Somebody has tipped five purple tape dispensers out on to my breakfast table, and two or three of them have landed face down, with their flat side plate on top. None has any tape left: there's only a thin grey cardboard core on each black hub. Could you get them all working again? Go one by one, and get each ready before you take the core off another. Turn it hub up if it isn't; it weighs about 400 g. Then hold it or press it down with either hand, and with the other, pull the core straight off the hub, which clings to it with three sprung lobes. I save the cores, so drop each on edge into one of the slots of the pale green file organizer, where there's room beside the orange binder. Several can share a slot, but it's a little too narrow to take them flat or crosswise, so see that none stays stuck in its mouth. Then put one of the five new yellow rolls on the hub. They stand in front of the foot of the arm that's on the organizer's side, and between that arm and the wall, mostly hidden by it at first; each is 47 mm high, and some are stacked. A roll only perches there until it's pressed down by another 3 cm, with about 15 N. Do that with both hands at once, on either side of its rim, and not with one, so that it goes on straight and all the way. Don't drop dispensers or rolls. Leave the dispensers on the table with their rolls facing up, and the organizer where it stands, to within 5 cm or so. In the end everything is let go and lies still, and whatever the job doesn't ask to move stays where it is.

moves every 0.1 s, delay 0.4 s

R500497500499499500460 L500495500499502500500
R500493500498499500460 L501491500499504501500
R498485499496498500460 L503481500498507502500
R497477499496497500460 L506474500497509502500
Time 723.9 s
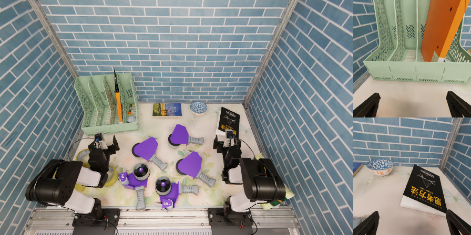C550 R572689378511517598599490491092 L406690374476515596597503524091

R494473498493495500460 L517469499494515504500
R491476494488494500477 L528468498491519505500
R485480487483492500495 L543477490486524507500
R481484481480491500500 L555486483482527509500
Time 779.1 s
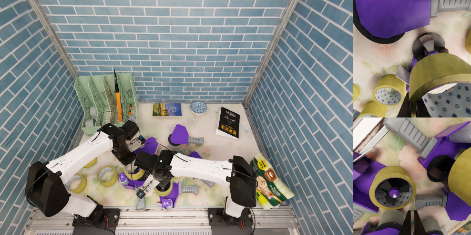C550 R481690319482597516425476562005 L446689339500600500575500434008

L502518502
L501519500498500502493
L499520498497500503493
L498521496496500503493
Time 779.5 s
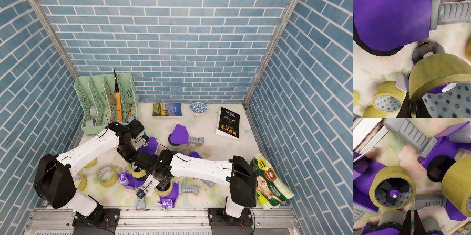C550 R481690319482597516425476562005 L449691342500600501575501434008

L497522496496500503493
L497521495496500503493
L497518495496500503493
L497515495496500502493
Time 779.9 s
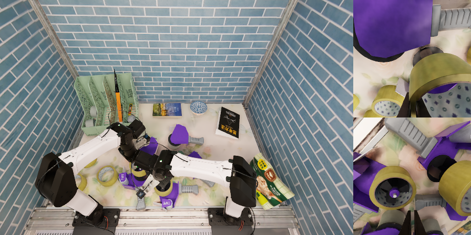C550 R481690319482597516425476562005 L450693343500600502575501434008

L497514495496500502493
L496514494496500503493
L496513494496500503493
L496511495496500502493
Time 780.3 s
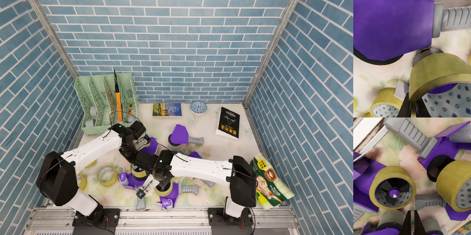C550 R481690319482597516425476562005 L450695343500600502575501434008

L498506497
L499502499
L500501499
L500501499
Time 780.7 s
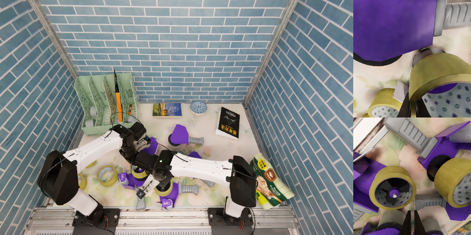C550 R481690319482597516425476562005 L450698342498600499575501434008

L499504499
L499508500
L500510500
L501510500
L501507501
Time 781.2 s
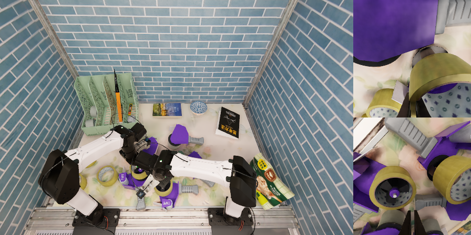C550 R481690319482597516425476562005 L449699342498600499575501434008

L500503500
hold
L500502498
L500502498499500500521
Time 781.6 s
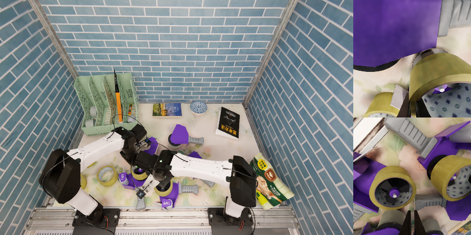C550 R481690319482597516425476562005 L450701342498600500575501434008

L500502498499500500521
L500501498499500500516
hold
hold
hold
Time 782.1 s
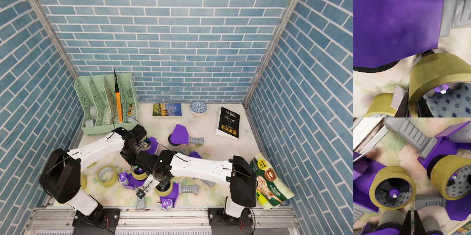C550 R481690319482597516425476562005 L449702342498600500575501434027

L500492500
L500484500
R494501503 L500470500
R489501506 L502458502
R478502513 L501465502497499494500
R472502517 L498479499491498489500
R469503518 L496491496487498486479
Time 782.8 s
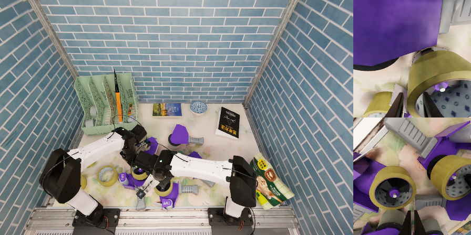C550 R481690319482597516425476562005 L449700342497600498575500434027

R471504517 L498495497487498485479
R480506511 L504495498490500486490
R488508508 L506494499493501488500
R496506503 L506493500496502491500
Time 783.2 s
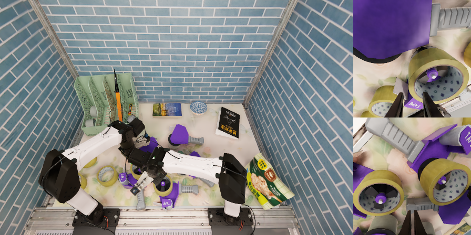C550 R472691324482597517426475563005 L449693343505600492577491437016

R499503501 L505492501498502494500
L504492501500502496500
L502492502
L501492502
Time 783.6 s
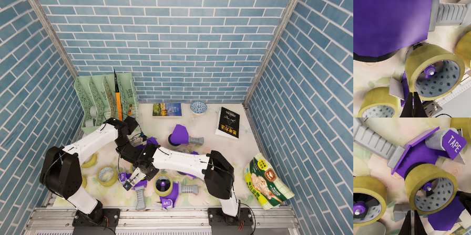C550 R466693327482597517426476563005 L449694342516597483576477439002

L501493502
L500496501
L500498500
hold
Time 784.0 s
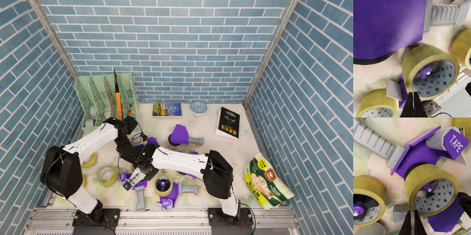C550 R466693327482597517426476562005 L450693342518597482574474438002

hold
hold
hold
hold
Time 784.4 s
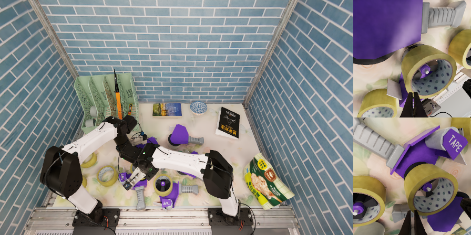C550 R466693327482597516425476562005 L450693342519597482574474438002

R499507501 L499505501
R498514503 L498510502
R498515503 L499512502
R499515502 L499514500
R501514500 L500514499
R501513499 L500514499
R503515499499500499500 L499513498498500501500
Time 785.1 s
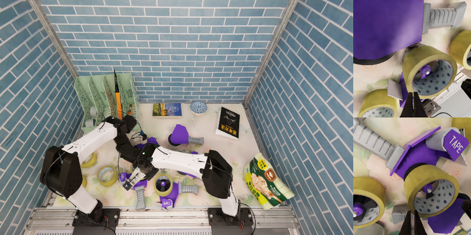C550 R465695328482597516425476562005 L450693343519597483574474438002

R504517498499500498500 L499514496497500501500
R506519498499501497500 L499515494496500502500
R506519498499501496500 L499517493495500502500
R506522498499501496500 L499519494496500502500
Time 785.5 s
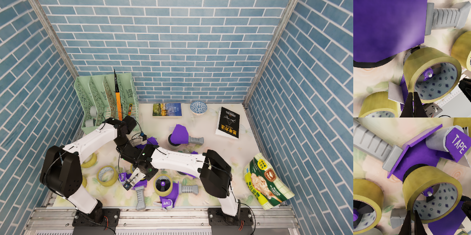C550 R465697328482597516425476562005 L450695343519597483574474438002

R506526498499500496500 L499521495497500501500
R506529498499500496500 L499521496497500501500
R506532498499500496500 L499524495497500501500
R506532498499501496500 L498525495497501502500
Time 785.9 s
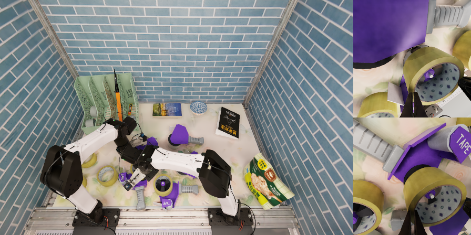C550 R465698328482597516425476562005 L449697342519596481574474439002

R505528499499501497500 L498525496497501502500
R505525500 L498524497498501502500
R506526499500501497500 L498524496498501502500
R508526499499501496500 L498522495497501502500
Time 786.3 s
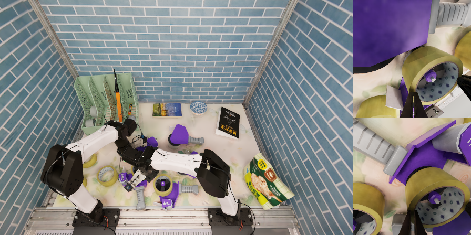C550 R466703328483598515425478562005 L449700342520596481574473439002

R509526499499501495500 L498519494496501503500
R511527498498501494500 L497517493496501503500
R513530498498501493500 L497516492496501503500
R514532497498501492500 L497517491495501503500
